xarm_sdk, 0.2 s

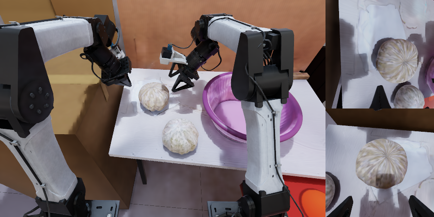R 422 -33 119, -10 63 -77, 99 12 -3, 83. L 397 128 130, 23 -35 -91, 9 -92 38, 0. Camera -81 0 558, 64 1 -76, 1 -100 0
right.set_servo_cartesian([422.5, -33.2, 118.8, -177.7, -39.2, 95.3])
right.set_gripper_position(748)
left.set_servo_cartesian([397.0, 127.7, 130.3, 157.3, -10.4, 9.7])
left.set_gripper_position(0)

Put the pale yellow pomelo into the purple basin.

right.set_servo_cartesian([425.5, -28.1, 103.1, -178.9, -41.7, 99.1])
right.set_gripper_position(758)
left.set_servo_cartesian([397.7, 118.6, 114.5, 155.8, -9.1, 9.9])
